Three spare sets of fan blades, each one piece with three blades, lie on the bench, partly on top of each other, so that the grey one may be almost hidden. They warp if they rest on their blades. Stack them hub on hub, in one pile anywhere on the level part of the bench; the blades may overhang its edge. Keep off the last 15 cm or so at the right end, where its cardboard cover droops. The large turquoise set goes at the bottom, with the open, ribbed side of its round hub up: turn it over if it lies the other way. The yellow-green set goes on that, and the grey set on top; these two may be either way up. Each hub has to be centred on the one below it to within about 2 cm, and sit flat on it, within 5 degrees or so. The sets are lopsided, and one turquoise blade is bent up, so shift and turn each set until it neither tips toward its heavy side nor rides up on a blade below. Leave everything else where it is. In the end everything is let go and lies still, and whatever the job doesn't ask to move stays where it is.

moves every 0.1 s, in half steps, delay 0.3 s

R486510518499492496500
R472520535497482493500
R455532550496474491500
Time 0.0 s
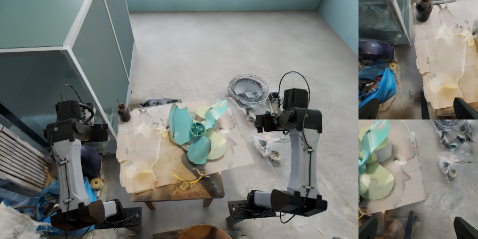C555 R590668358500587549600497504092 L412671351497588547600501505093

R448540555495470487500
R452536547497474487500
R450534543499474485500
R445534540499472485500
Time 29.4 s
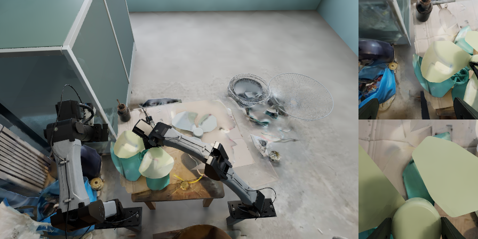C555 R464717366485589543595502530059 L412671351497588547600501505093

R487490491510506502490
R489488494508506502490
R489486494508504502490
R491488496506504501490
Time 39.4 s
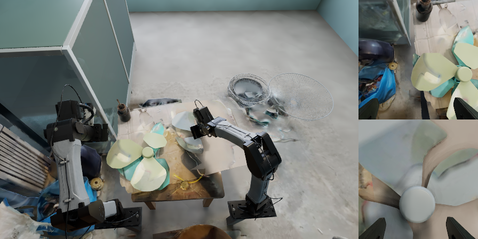C555 R526728388485587546593497536074 L412671351497588547600501505093

hold
hold
hold
hold
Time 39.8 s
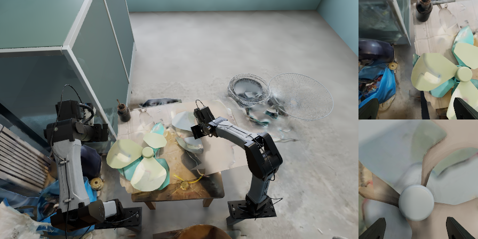C555 R526728388484587546593498537074 L412671351497588547600501505093

hold
hold
hold
hold
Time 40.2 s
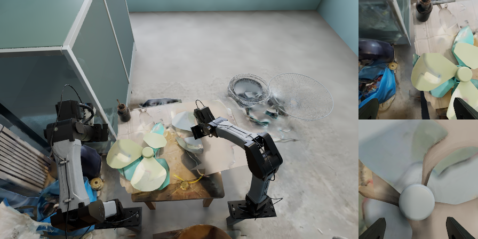C555 R526728387484588545593498537074 L412671351497588547600501505093

R497512504
R494526509499500504500
R496526507
R497536504
R495546503
R495552503494498499500
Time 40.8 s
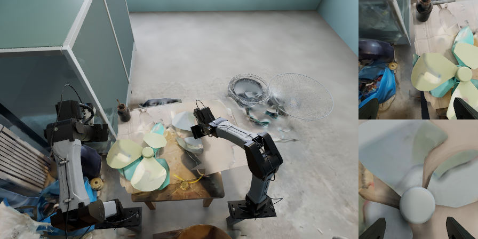C555 R526728389482586547593500537074 L412671351497588547600501505093

R498552500493498496500
R500552498491500496500
R498548502491500496500
R497550504493500496500
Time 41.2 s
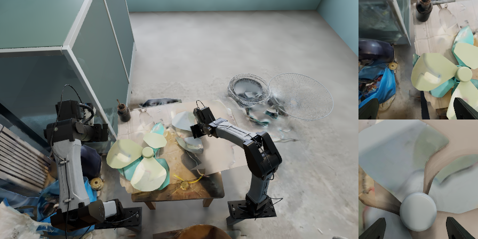C555 R525730390480585548593501538074 L412671351497588547600501505093

R497548505493500496500
R497546505493500496500
R500542502493500496500
R500534502495500497500
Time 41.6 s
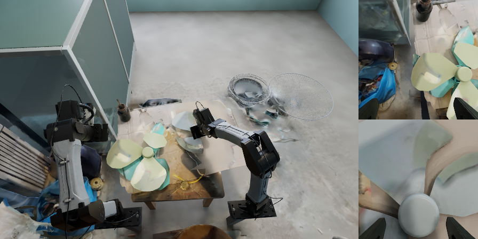C555 R524733391480586548593501538074 L412671351497588547600501505093

R498528502
R500528500495500497500
R500528500495500497500
R500528500495500497500
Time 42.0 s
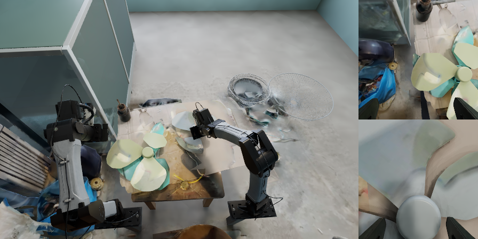C555 R524734391480586547593501538074 L412671351497588547600501505093

R500528500495500497500
R500528500495500497500
R498524502
R498514502
R497502504
R497498505
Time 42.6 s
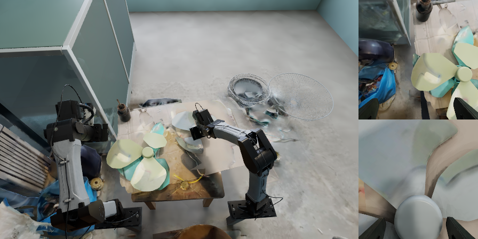C555 R525738391481587545593501538074 L412671351497588547600501505093

R497498505
R497496505
R497496504
R497496505
R497496505
R497498504
R497498504
R497498504
R497498504
R497498504
R497498504
R497498504
R497498504
R497496504
R497496504
R497494504
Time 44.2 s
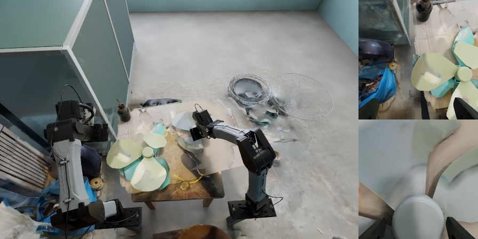C555 R525738390481588544593500538074 L412671351497588547600501505093

R497494504
R497494504502500500460
R497494504502500500460
R497494504502500500460
R497494504502500500460
